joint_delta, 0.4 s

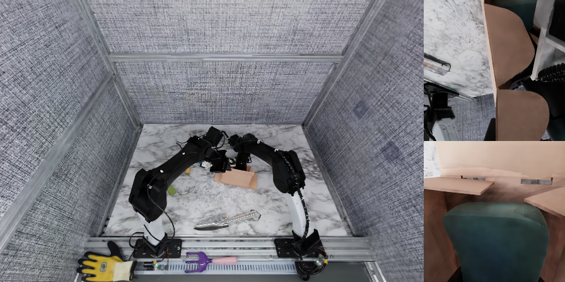R joints 30 132 107 -72 -12 -48, 338 -65 23, -21 12 -97, 95 -20 -23, 50. L joints -35 103 89 -53 32 -116, 293 -8 172, -1 -63 -78, 96 -22 16, 2. Camera -124 72 881, 64 0 -77, 0 -100 0

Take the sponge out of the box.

R493508598408502494490 L499502502492496497498
